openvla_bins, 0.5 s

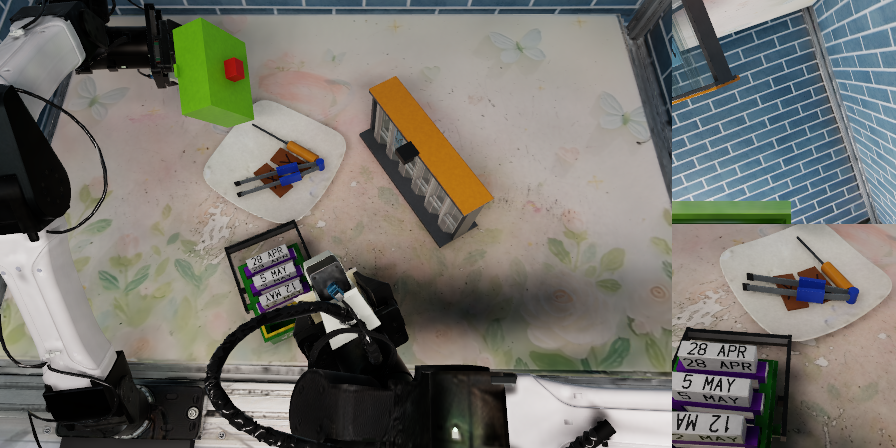R -6 81 534, -37 -54 76, 89 -45 11, 65. L -187 -270 682, 96 -11 24, -13 -99 6, 3. Camera 709, -3 -38 -93

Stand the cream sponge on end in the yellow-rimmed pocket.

100 138 129 146 124 134 150 128 128 128 128 128 128 0
